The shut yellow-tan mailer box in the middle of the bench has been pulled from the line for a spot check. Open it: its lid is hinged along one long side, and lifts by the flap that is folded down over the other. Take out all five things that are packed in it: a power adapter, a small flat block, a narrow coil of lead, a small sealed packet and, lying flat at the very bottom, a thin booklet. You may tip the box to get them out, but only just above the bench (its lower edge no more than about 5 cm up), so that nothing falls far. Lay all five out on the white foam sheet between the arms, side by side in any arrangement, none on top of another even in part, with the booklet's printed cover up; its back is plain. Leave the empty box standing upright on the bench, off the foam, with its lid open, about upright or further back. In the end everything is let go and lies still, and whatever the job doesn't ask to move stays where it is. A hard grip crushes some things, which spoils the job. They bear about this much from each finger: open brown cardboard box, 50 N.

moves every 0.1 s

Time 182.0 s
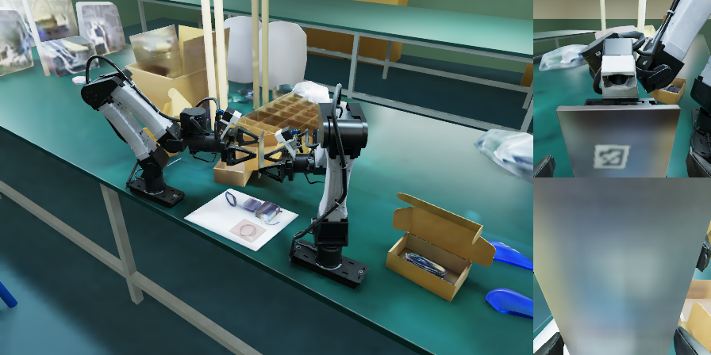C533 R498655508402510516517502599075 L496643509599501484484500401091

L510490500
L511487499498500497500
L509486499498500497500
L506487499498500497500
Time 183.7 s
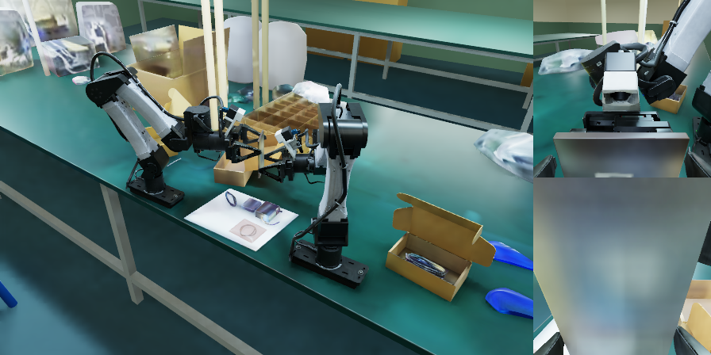C533 R498655508402510516517502599075 L499640509599499485485499401088

L500500500500500500492
L500500500500500500492
L500500500500500500492
L500500500500500500492
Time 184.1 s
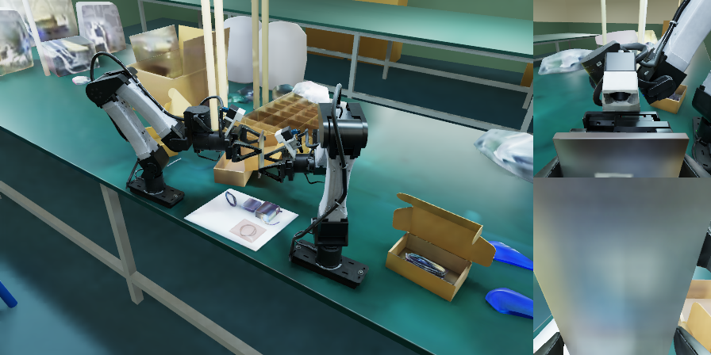C533 R498655508402510516517502599075 L499640509599499485485499401076

L500500500500500500492
L500500500500500500492
L500500500500500500495
L500500500500500500495
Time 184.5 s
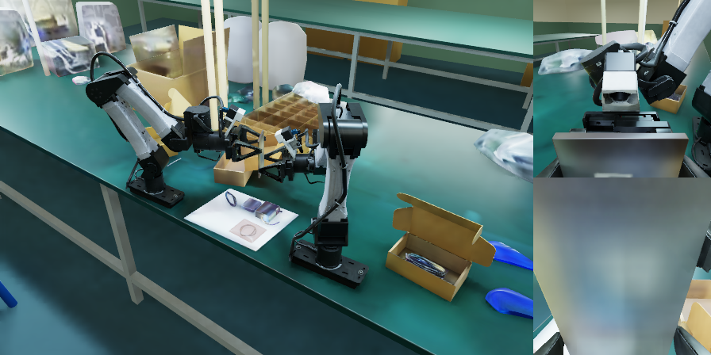C533 R498655508402510516517502599075 L499640509599499485485499401074

L500500500500500500506
hold
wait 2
R500500500500500500518
R500500500500499500518
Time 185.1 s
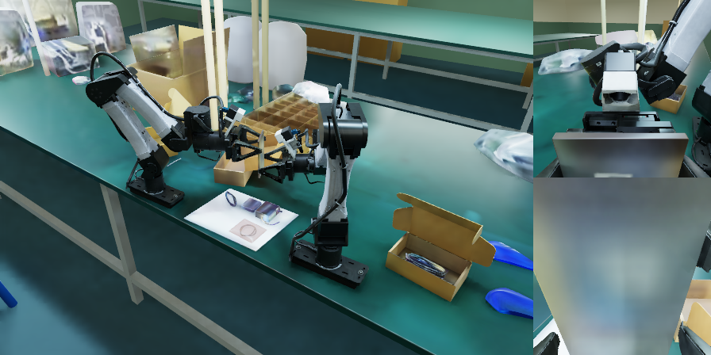C533 R498655508402510516517502599087 L499640509599499485485499401074

R500500500500500500510
hold
hold
hold
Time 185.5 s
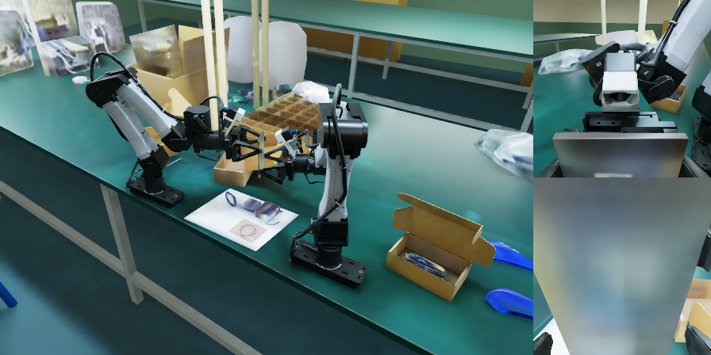C533 R498655508402510516517502599091 L499640509599499485485499401074

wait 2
R515499498 L492502501502500504500
R530497496 L484503501503501507500
R539488499509500499500 L478497502504502506500
R542477508527503495500 L481497498505503507500
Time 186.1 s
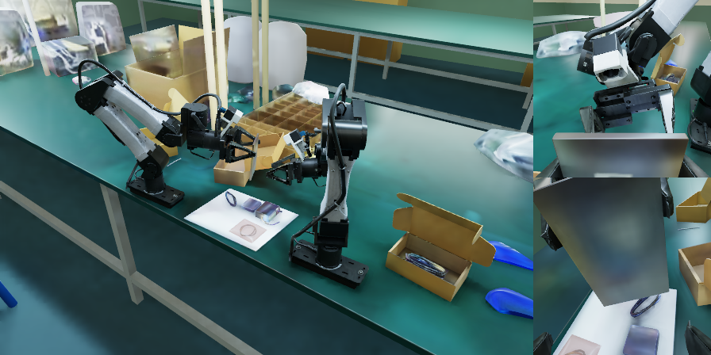C533 R505657504402515515519527594091 L494643509598511484484499401074

R546482510527507490500 L485503494507504511500
R540488510526508490500 L491501493506504508500
R537493513524509485500 L491502490507505509500
R534497510513511484500 L490508486508506513500
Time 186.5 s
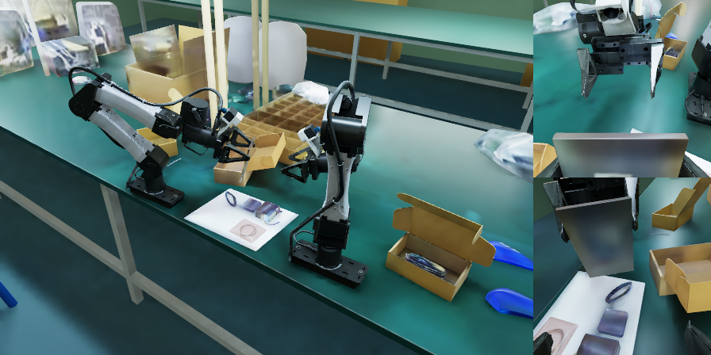C533 R517654506406520528530508595091 L490647508594529482481501402074

R537495508503515484500 L489511485509507515500
R538495507498517484500 L490510486510506515500
R539497506493518485500 L490510487510506516500
R541497507491519486500 L490512487510506516500
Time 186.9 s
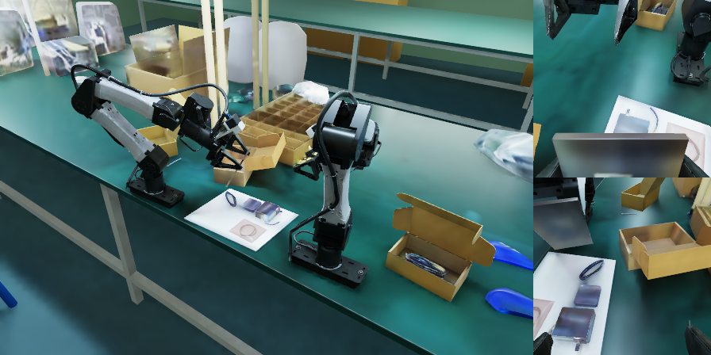C533 R529653507417535543546500589091 L486652504584550478473504404074

R529497506493514491500 L491515489510505517500
R517498505495508495500 L491516489511505517500
R509499503496504499500 L491515490511505517500
R507497503498503500500 L491515490511505517500
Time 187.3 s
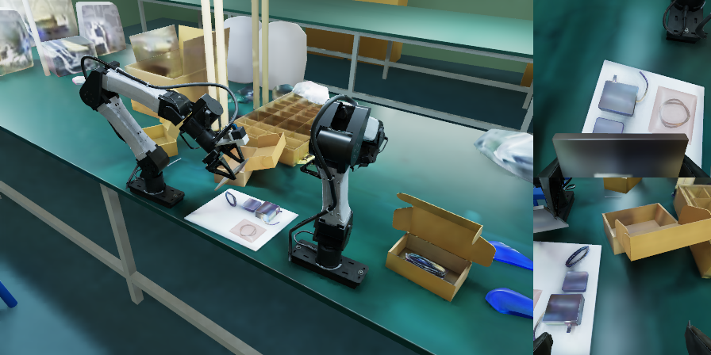C533 R533653507423543548553500585091 L482658500567571480466505406074

R506495504 L491516490510505517500
R506495504 L490516489510505517500
R504496503 L490516489510505517500
R502498502 L490516489510505518500
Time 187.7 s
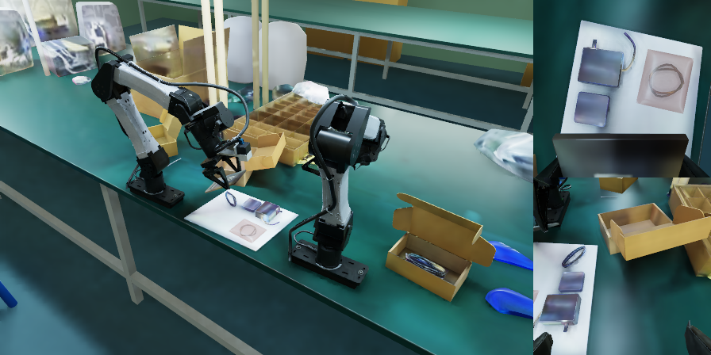C533 R534652508424543549554500584091 L478664497547587484459506409074

L490517490510505518500
L489518490509505518500
L488521489509505518500
L488523487509505519500
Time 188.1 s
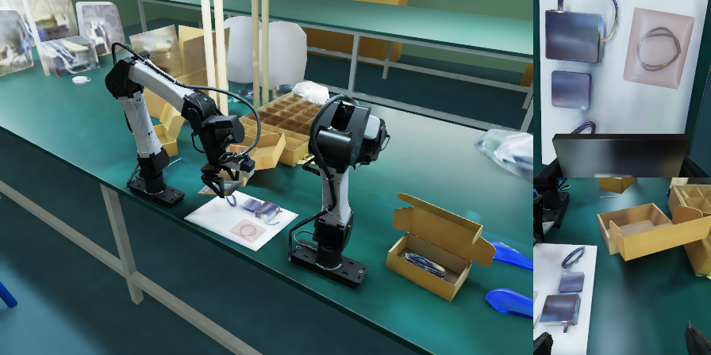C533 R534652508424543549555500584091 L474670494525597492453505412074

L487530486508505519500
L488534486507504517500
L488529489506503513500
L489525490504503510500
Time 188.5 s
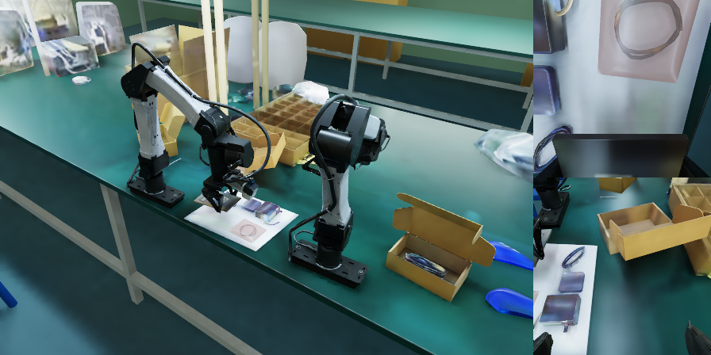C533 R534652508424543549555501584091 L472680491508600499450503413074

L492521491502502506500
L493521492502502505500
L492519494502502505500
L490518496502502505500
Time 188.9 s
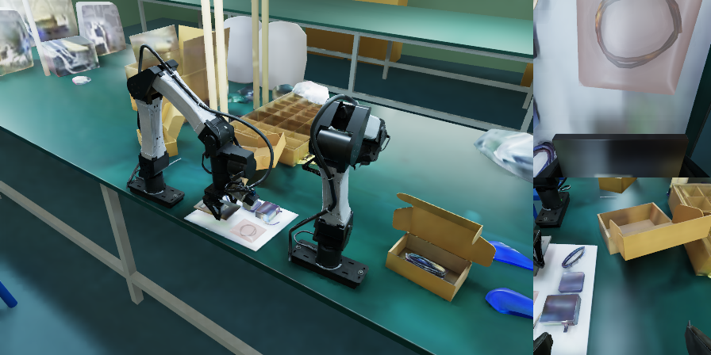C533 R534652508424543549555501584091 L472685488503600500449502414074

L491516497502502504500
L490513498502502504500
L489514500502502504500
L490514500502501503500
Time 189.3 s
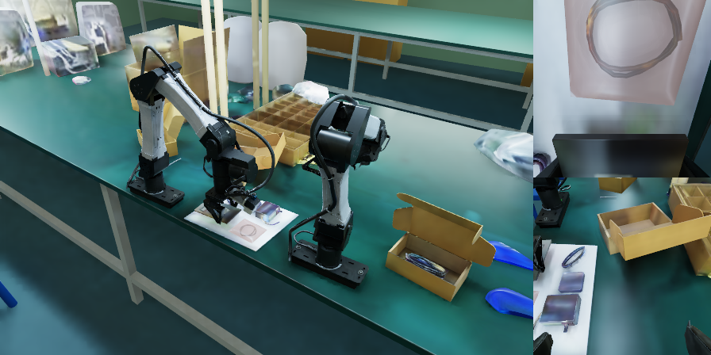C533 R534652508424543549555501584091 L472688487502600500449501414074

L489516501502501503500
L487517503503501504500
L485515504503502505500
L485512504503502504500
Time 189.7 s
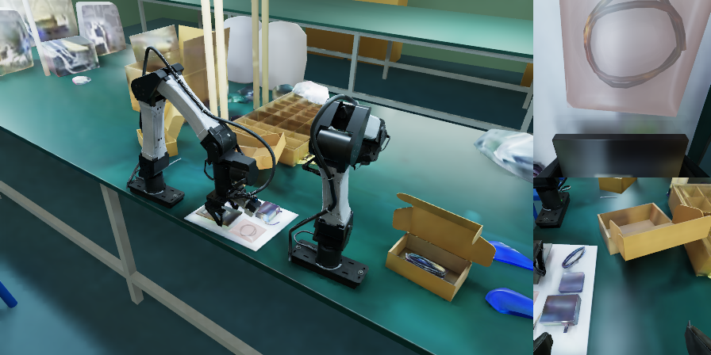C533 R534652508424543549555501584091 L473690487503600500449501414074

L486511503503502504500
L486510503503502504500
L487509503503502504500
L487509503502502503500
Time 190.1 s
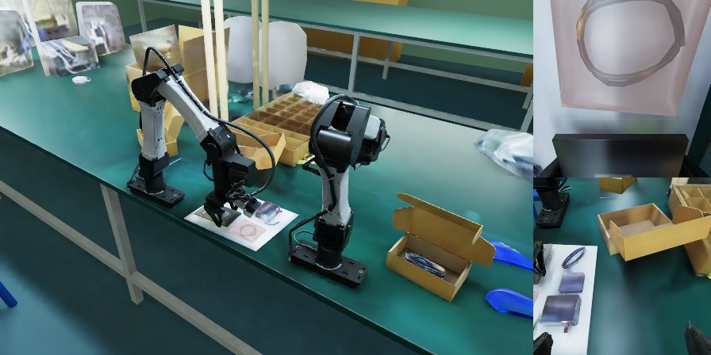C533 R534652508424543549555501584091 L471691487501600500448501414074

L489508503502501503500
L494505503
L498502501
hold
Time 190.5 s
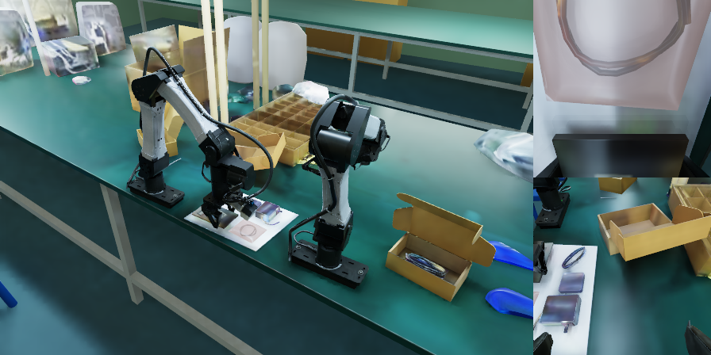C533 R534652508424543549555501584091 L469692487499600502448501415074

hold
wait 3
L500500500500500500514
L500500500500500500514
L500500500500500500508
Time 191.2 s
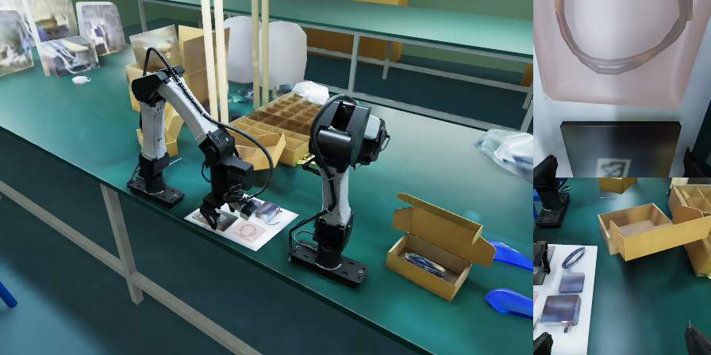C533 R534652508424543549555501584091 L469692487499600502448501415088

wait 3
L500493500
L500486500
L502463500
L509441497498500497500
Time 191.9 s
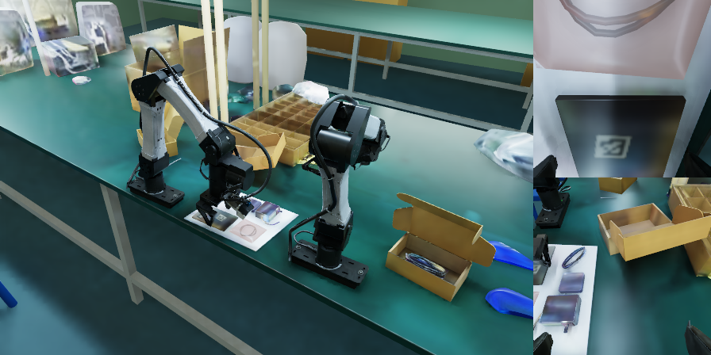C533 R534652508424543549555501584091 L466688490492600506448501415088

L522425498495500492500
L528422503495500491500
L528426511496501492500
L529429515496501493500
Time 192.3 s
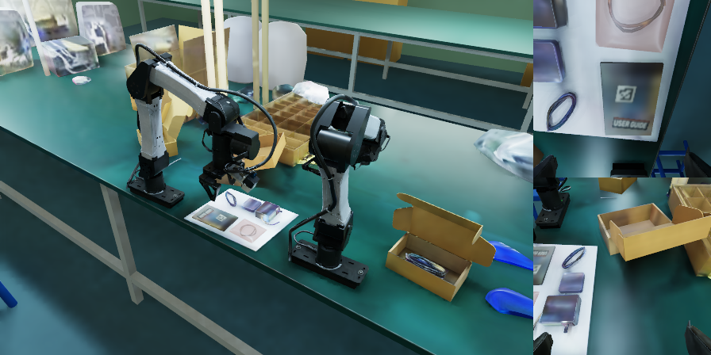C533 R534652508424543549555501584091 L470666491494600504449501414088

L522450510496502493500
L516471504496502493500
L507486503498503496500
L505488503499502497500
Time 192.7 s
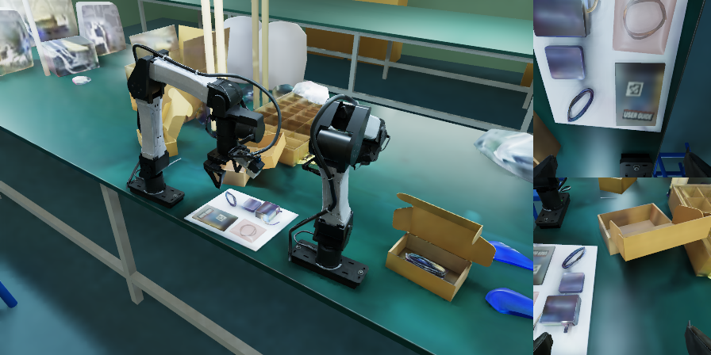C533 R534652508424543549555501584091 L474659493496600503448501415088

L506488503498501496500
L507488502498500496500
L505490502499500496500
L503492501
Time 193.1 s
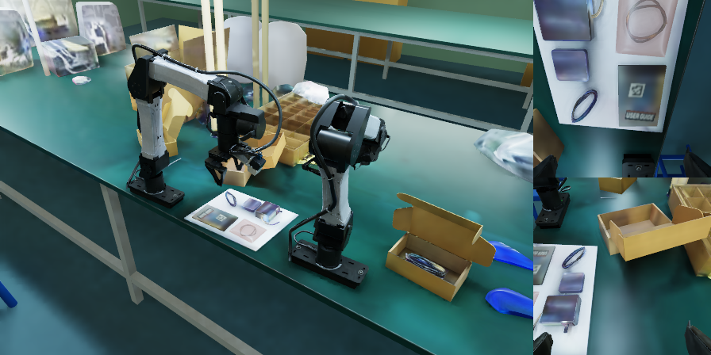C533 R534652508424543549555501584091 L475657493499600502447501415088

L501495501
L500497500
hold
hold
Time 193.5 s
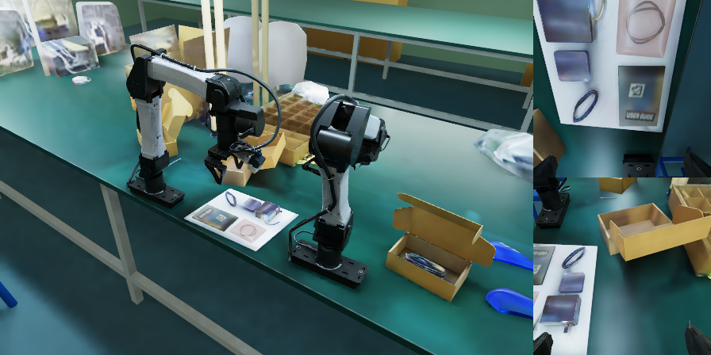C533 R534652508424543549555501584091 L475656493500600501447501415088

hold
hold
hold
hold
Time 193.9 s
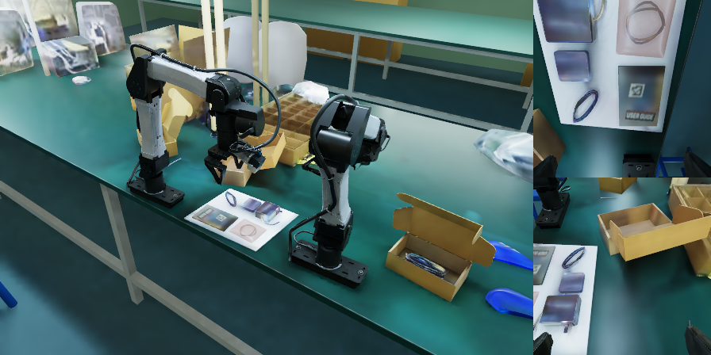C533 R534652508424543549555501584091 L475656493500600501447501415088

hold
hold
hold
hold
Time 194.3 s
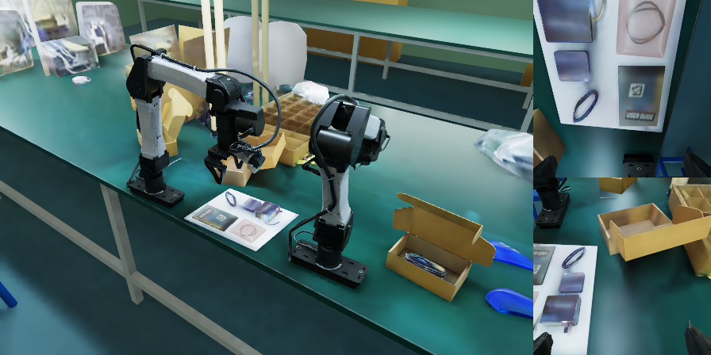C533 R534652508424543549555501584091 L475656493500600501447501415088

hold
hold
hold
hold
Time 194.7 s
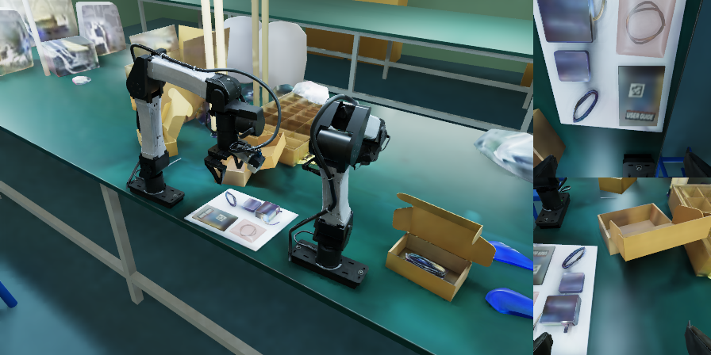C533 R534652508424543549555501584091 L475656493500600501447501415088

done
